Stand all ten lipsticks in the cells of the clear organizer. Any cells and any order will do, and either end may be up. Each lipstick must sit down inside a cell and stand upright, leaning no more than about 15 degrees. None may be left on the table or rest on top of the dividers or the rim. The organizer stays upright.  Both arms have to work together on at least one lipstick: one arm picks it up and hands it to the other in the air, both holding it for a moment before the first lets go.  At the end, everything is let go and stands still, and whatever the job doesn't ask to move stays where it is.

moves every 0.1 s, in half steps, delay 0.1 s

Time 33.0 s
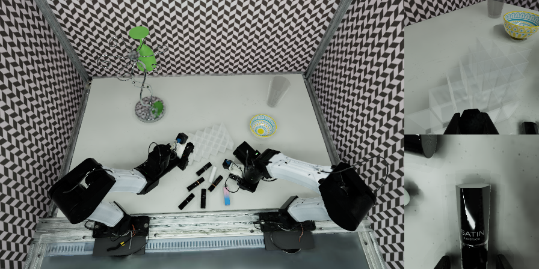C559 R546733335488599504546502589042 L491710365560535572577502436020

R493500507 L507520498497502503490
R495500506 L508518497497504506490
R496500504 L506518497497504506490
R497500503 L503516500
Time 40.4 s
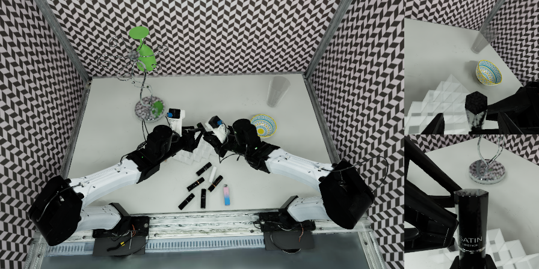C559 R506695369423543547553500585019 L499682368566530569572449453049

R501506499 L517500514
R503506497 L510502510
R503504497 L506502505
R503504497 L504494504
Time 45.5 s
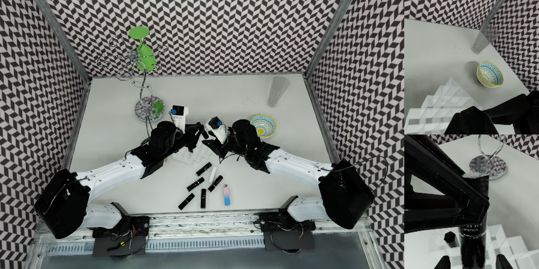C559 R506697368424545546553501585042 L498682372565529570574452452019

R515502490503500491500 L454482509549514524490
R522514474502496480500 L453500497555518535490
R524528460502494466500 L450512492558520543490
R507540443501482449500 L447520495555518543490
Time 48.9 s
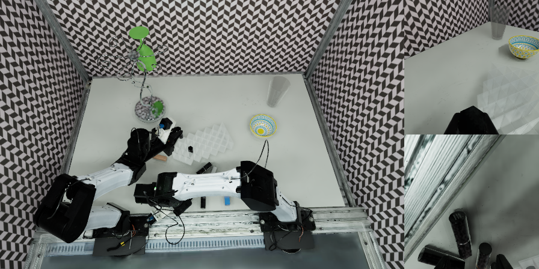C559 R481720316508598517434493575042 L480694373566524571572505431019

R516510498502494489500
R511506497503496491500
R507502498
hold
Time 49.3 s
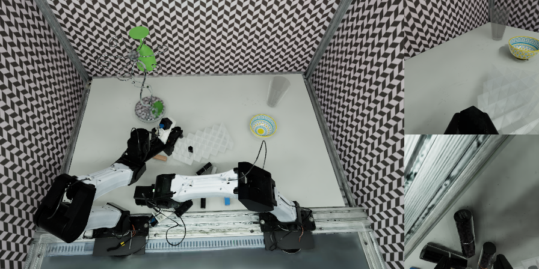C559 R483721316512598518432495573042 L480694373566524571572505431019

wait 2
L501506501499500501490
R500502500499500499500 L501510501
R500504500 L503514503499500504490
R500506500 L503514503
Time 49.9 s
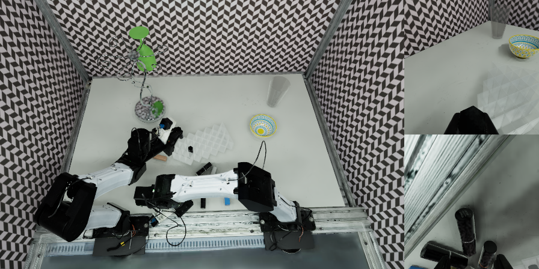C559 R483721316513597518432495573042 L480695373566525571572505431019

R500508497499498499500 L503512503500500506490
R500508497 L503512503
R500512497497498497500 L502512504502502507490
R501512496 L503514506502502507490
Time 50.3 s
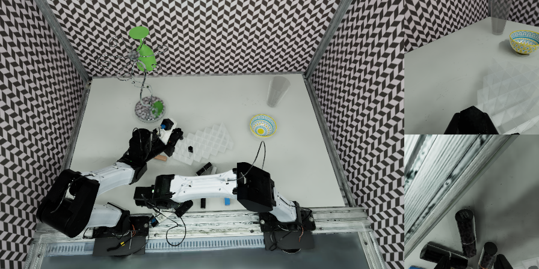C559 R483722316513597518432496573042 L481698374566527570572505431019

R500514494498498496500 L503512503500502506490
R500514494 L503510503
R498516493498496496500 L503508503502500504490
R498514496 L503510503
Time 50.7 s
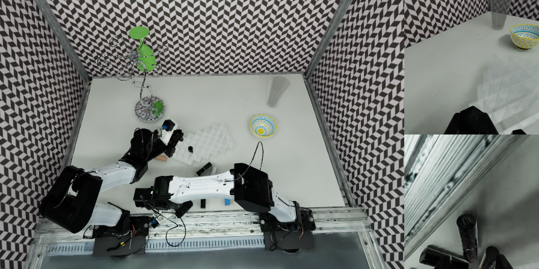C559 R483724315515597518431497572042 L481701374565530570572505430019

R498514496 L503512503499500504490
R498514496497498497500 L503512503
R498514496 L503514506
R497518494498496496500 L503514506500500503490
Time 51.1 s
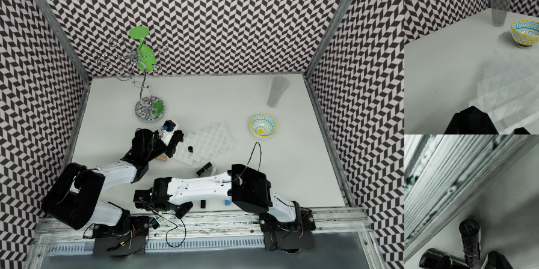C559 R484726315517597518430499571042 L481702374565530569572505430019

R497516494 L502518507497498503490
R497514494 L497520509496496502490
R497510497499498499500 L497512509497494500490
R497510497 L497510509497494500490
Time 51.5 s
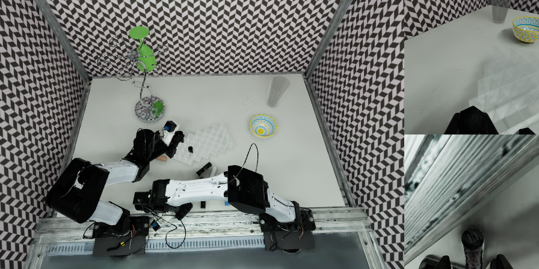C559 R484727314519596518429501571042 L481706375565533569572504430019

R497514497499498499500 L496508510497494500490
R497516497497498497500 L497512509497494500490
R496516496 L497514509496494499490
R496514496499498499500 L497512509496494499490
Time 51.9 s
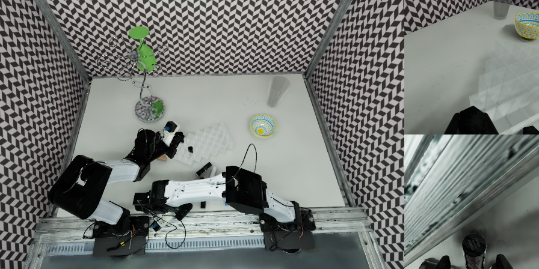C559 R484730314521596518429502570042 L481708375564535569572503431019

R496512496 L497510509496494499490
R496510496499500499500 L497510509497494500490
R496510499 L497512509497494500490
R496510499 L497512509497494500490
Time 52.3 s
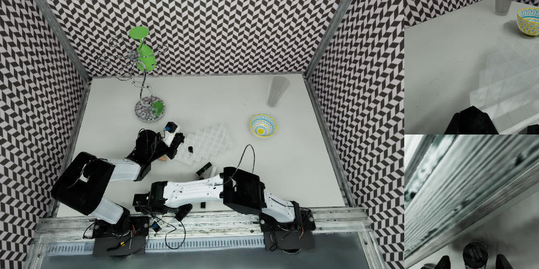C559 R484731314522596518428503570042 L481711376563536568573502431019

R499508499 L499512507497494500490
R499506499 L499512507499496501490
R499506499 L499512507500498503490
R499506499 L503512503500502503490
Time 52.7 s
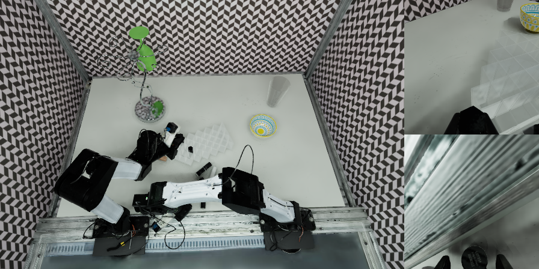C559 R484731314522596518428503570042 L481713376563538568573501432019

R499506499 L507510498499504501490
R499506499 L507504498
R499506499 L504500498
R499504499 L503498500
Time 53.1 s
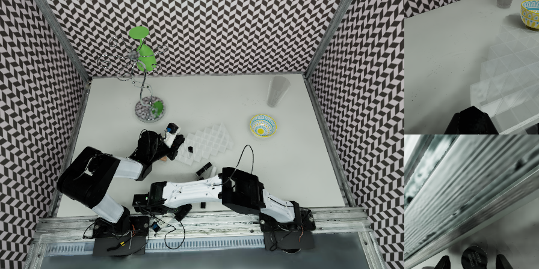C559 R484731314522596518428503570042 L481714376563539567573500432019

R499504499
hold
hold
hold
hold
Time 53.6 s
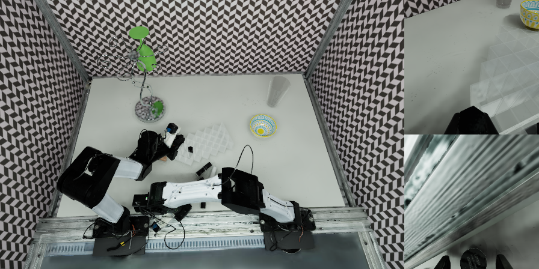C559 R483732314522596518428503570042 L481714376563539567573500431019

hold
R500500500500500500468 L501500501500500500514
R500500500500500500468 L501500501500500500511
R500500500500500500483 L501500501500500500508
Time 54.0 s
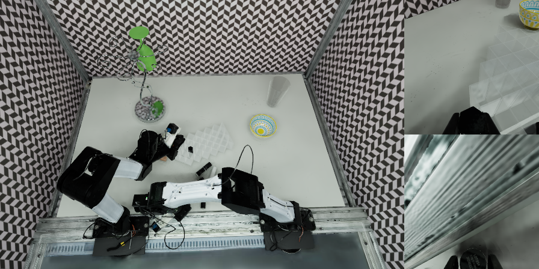C559 R483732314522596518428503570019 L481714376564538567572501431031

R500500500500500500491
R500500500500500500491
R501500501500500500491
R496492502500502506490
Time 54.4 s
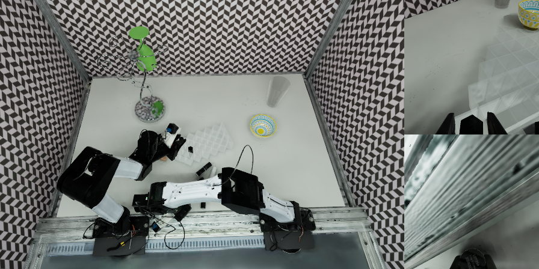C559 R483732314522596518428503570019 L481714376564538567572501431030

R490482502500506514490
R479458508501514531490
R469436515502522551490
R463404534500534574490
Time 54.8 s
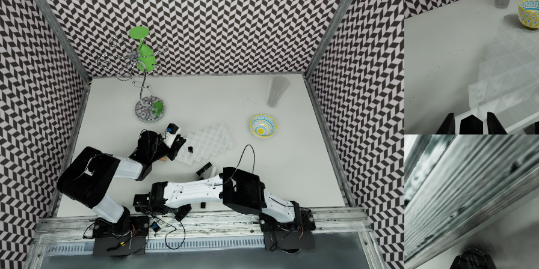C559 R483731314516597518430498571019 L481714376564538567572501431030

R456376550499544589490
R461362573499552600490
R466360586498558605490
R482368590496558606490
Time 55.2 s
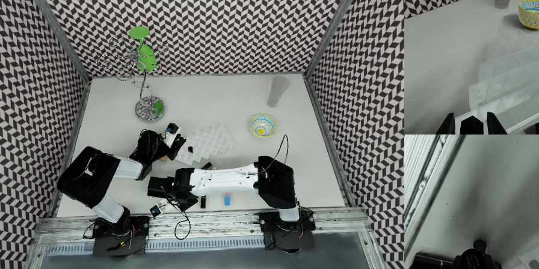C559 R484715323482596519453474584019 L481714376564538567572501431030

R486368591497558609490
R493370595499558612490
R495364599500558615490
R502366606502558617490 L500492500503500500500
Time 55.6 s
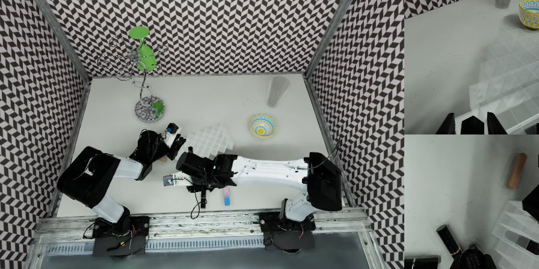C559 R490703337450581530494462592019 L481714376564538567572501431030

R509364613504556622490 L500482500506500500500
R522372617507554619490 L498464496513502507500
R531376619510554619490 L498444490522502512500
R539388611512548610490 L502428477530506520500
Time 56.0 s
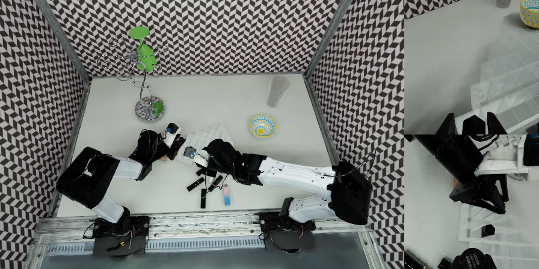C559 R498697354432554550539469587019 L481712376563538568572505431030

R547400602513542603490 L509430467533510529500
R548414580513534589490 L518456443531520546500
R545424566512526577490 L523482423529526560500
R531450546509516561490 L529496396531536573504
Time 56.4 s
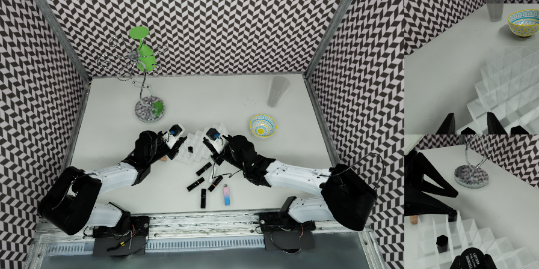C559 R508696368432532566566486574019 L485700369564533569563529428030

R524470530504510548490 L531502379535544579500
R513476518504506537490 L527514377535550585506
R506474511504502528490 L520528385535552588500
R499462507508502524490 L511546401531552592500
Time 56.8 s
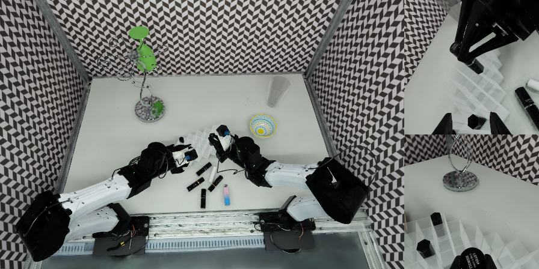C559 R511701371433528569570496571019 L494697349569544558525561425037

R499456507509500522490 L504554408529552592500
R499456504509500520490 L499556417527554591500
R500458503510500518490 L496556422527554591500
R502460504509502517490 L491560428526556593500
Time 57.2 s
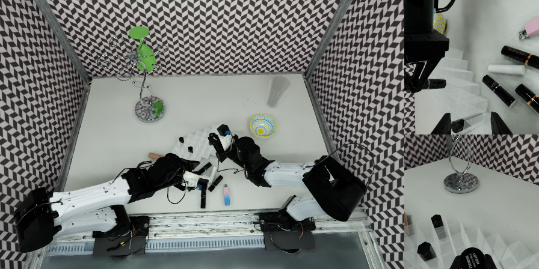C559 R511700371432526568570497571019 L498702335562563546475572435037

R502460504509502517490 L486558433526558593500
R502462504509502517490 L481552438526558590500
R502462504510502515490 L478548441525560587500
R503462503510502515490 L477544446525558581500
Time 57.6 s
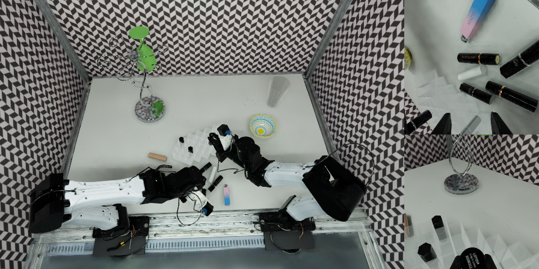C559 R511700371432526569570498571019 L501709324545581538429558460037

R504462504509502514490 L477540448524558577500
R504462504509502514490 L477538457521550569500
R504462504509502514490 L479534464518544560500
R503462503509502514490 L479536475513534551500
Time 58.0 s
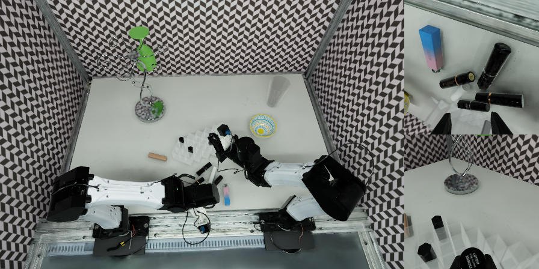C559 R511700371432526569570498571019 L503714316528589537407534489037

R503462503509502514490 L480536481509526544500
R503462503509502514490 L481530488505516535500
R504462504509502514490 L480526492502510527500
R504462504509502514490 L480514495502506518500
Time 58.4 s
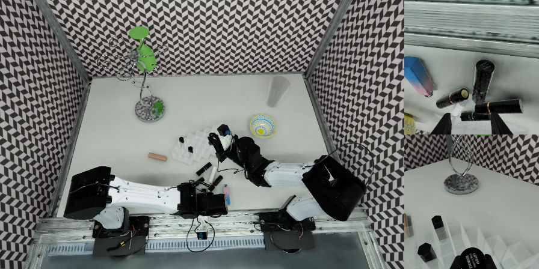C559 R511700371432525569570498571019 L503719314518591537402519500037

R503462503509502514490 L477508498502504513500
R503464503509502514490 L480504498500502511500
R503464503509502514490 L479504496500502511500
R503464503509502514490 L479504496500500511500
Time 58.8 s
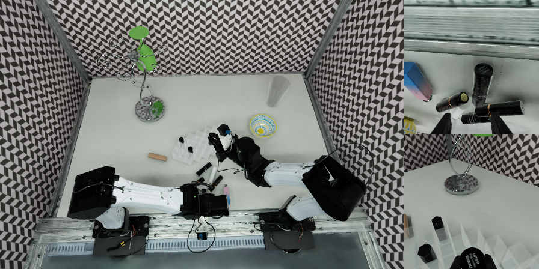C559 R511700371432525569570498571019 L503720314517591537402518501037

R503464503507502512490 L479504496500500511500
R503466503507502512490 L480504498502500510500
R503466503507502512490 L480504498500500508500
R503466503507502512490 L479504496500500508500
R503466503507502512490 L479504496499500510500
R503466503507502512490 L477504498499500510500
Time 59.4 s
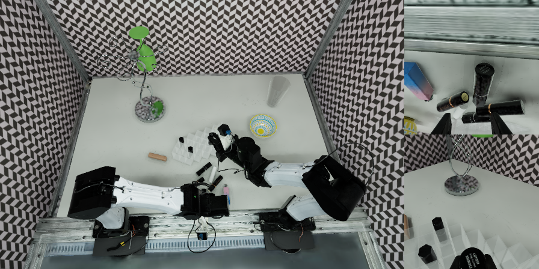C559 R511699371432524569571498571019 L503719314517591538402518501037

R503468503509502511490 L476504497499500510500
R503474503506500508490 L479504496499500510500
R503486503504500504490 L479504496499500510500
R501494501 L479504496499500510500
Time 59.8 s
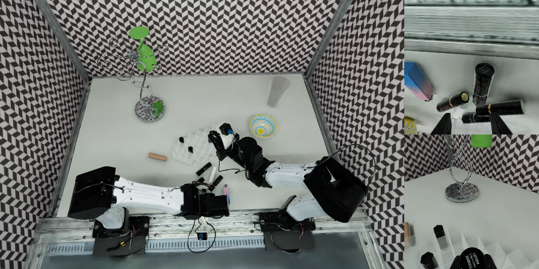C559 R511696372431519570571499570019 L503719314517591538402518501037

R500496500 L479504496499500510500
L479504496499500510500
L481504496500500508500
L487502496
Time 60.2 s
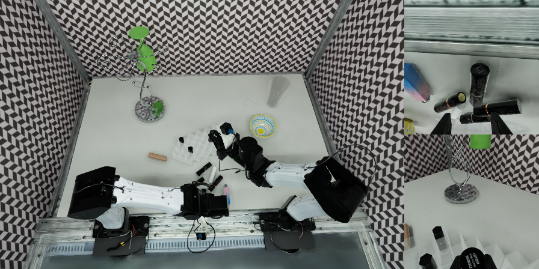C559 R511696372431519570571499570019 L502720314515592537401515501037

L493502499
L494502500
hold
hold
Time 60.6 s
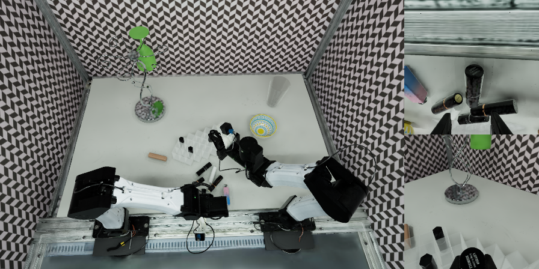C559 R511696372431519570571500570019 L501720313514592537401514502037

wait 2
R499504501 L499502501
R499510501499502499490
R497516503 L500504500
R496522504 L500506500499498501500
R495528506496502496490 L500510500499500504500
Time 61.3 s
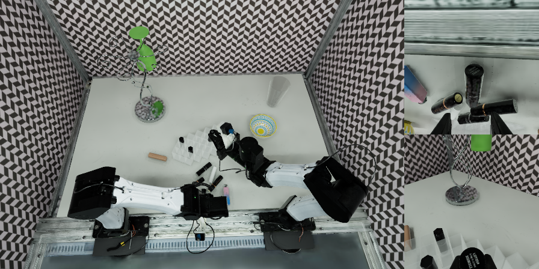C559 R511695372431517570571500571019 L501720313514592537401514502037

R495530506494502495490 L500510500
R496528504496502496490 L501512499499500504500
R497526506496502496490 L503510500
R497526506496502496490 L504512498499500504500
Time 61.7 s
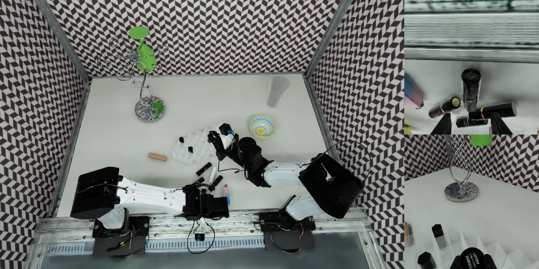C559 R510698373431520569571500571019 L501722313511592537401512502037

R499526504494502495490 L506512500499500504500
R497528503494500495490 L507512498499500504500
R497530503494500495490 L506512500499502504500
R496532504494502495490 L506512500499502504500
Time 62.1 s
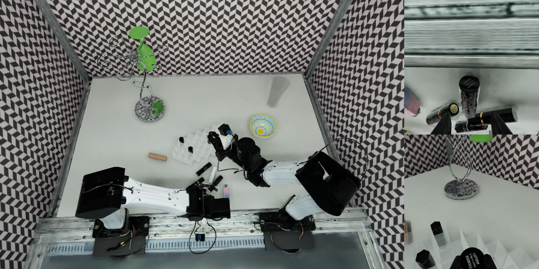C559 R510701373431521569571500571019 L501724313509592537400509502037

R496532504496502496490 L506514497499502504500
R495528506 L507514498497502506500
R495528506 L507514498499502507500
R496528504497502497490 L507514498499502504500
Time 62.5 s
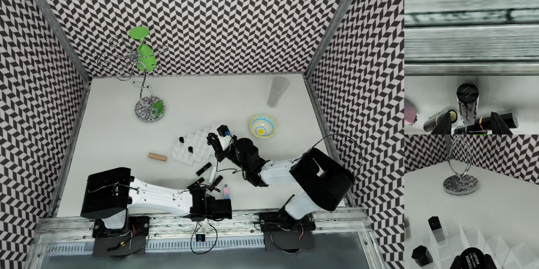C559 R510704373431523569571500571019 L501726313506593537400506502037

R496528504 L504514498499502507500
R499528504496502496490 L501514499499502507500
R499528504496502496490 L503514497499502507500
R500528503494502495490 L501514499
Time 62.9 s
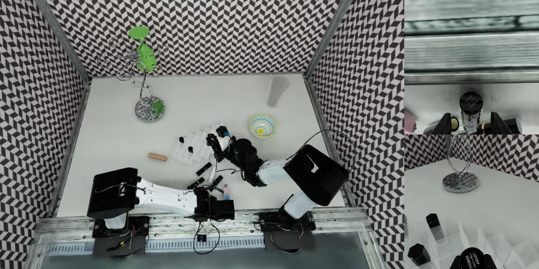C559 R509706374431524569571500571019 L502728313503593537400503502037

R499530501494500495490 L501512499
R499530501494500495490 L501512499499502504500
R497534503494500495490 L503512497
R497532503494502495490 L504510498499502504500
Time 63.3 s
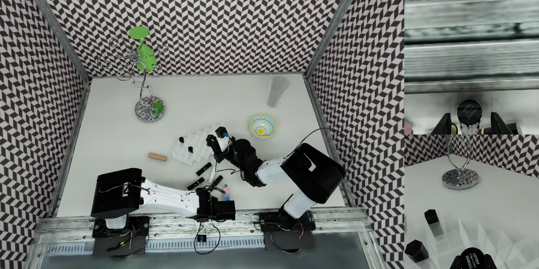C559 R509709374432526568571500571019 L501730313501593537400500502037

R497530503496502496490 L504508498
R497528503 L504506498
R497528503496502496490 L501506499
R499528501496502496490 L501504499
